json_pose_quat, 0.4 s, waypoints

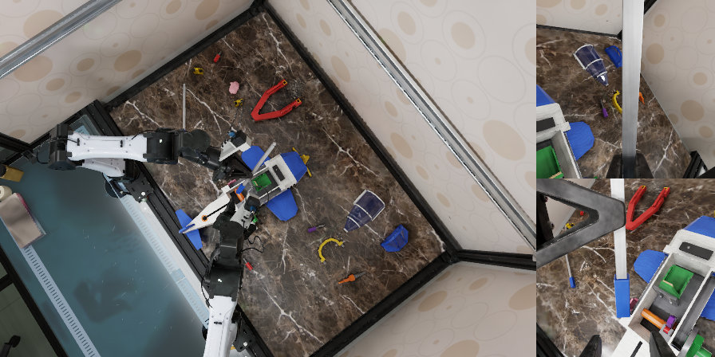R 248 -31 271, 51 62 -60, 49 -78 -39, 34. L 319 18 301, 51 -77 -37, -50 -62 61, 8. Camera 262 -157 1346, 9 12 -99, 81 -59 0
{"right": {"position": [0.248, -0.031, 0.271], "rotation": [0.288, -0.879, -0.165, -0.341], "gripper": 0.034}, "left": {"position": [0.319, 0.018, 0.301], "rotation": [0.421, 0.820, -0.114, 0.370], "gripper": 0.008}}

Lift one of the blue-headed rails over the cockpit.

{"right": {"position": [0.271, -0.006, 0.248], "rotation": [0.283, -0.878, -0.178, -0.342]}, "left": {"gripper": 0.003}}
